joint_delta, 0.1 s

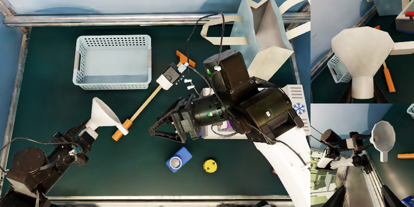R joints 29 95 107 -68 -58 6, 251 -5 357, -15 88 -45, 58 -29 -76, 56. L joints -15 42 38 -20 14 34, 267 189 243, 79 -46 -41, -61 -66 -44, 30. Camera 150 -1 853, 29 1 -96, 0 -100 -1

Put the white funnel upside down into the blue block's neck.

R506501496542494520499 L443472468636452429470
